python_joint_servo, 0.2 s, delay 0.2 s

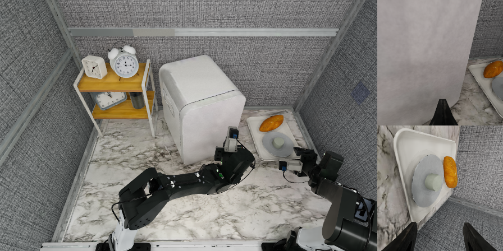R joints -29 81 30 18 -30 -107, 358 -403 116, 87 9 -48, 48 4 88, 60. L joints -62 113 80 11 -57 -17, 361 -88 228, 98 -7 -20, -7 -100 -3, 0. Camera -121 68 894, 64 -1 -77, 0 -100 0
right.servo_j([-0.498, 1.421, 0.518, 0.315, -0.525, -1.871])
right.gripper.move(0.060)
left.servo_j([-1.088, 1.972, 1.392, 0.192, -0.992, -0.299])
left.gripper.move(0.000)

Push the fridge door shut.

finish()
